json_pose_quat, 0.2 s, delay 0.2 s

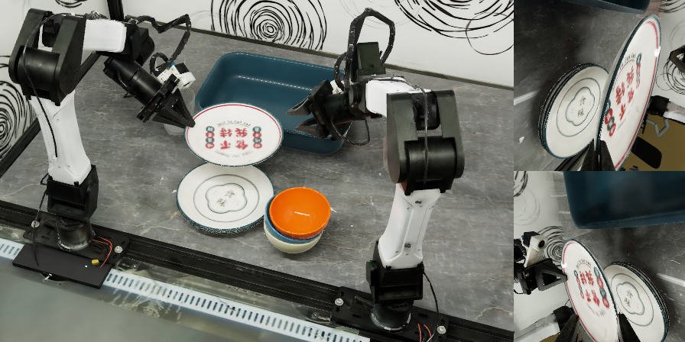R 292 -49 173, 15 80 -58, -12 -57 -82, 30. L 250 169 139, -3 -81 -59, 0 -59 81, 3. Camera -765 -302 1089, 68 22 -70, 31 -95 0
{"right": {"position": [0.292, -0.049, 0.173], "rotation": [0.457, -0.884, 0.087, -0.040], "gripper": 0.030}, "left": {"position": [0.250, 0.169, 0.139], "rotation": [0.452, 0.892, -0.006, -0.012], "gripper": 0.003}}

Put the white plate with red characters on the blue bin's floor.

{"left": {"position": [0.290, 0.176, 0.151], "rotation": [0.456, 0.890, -0.010, -0.004], "gripper": 0.000}}
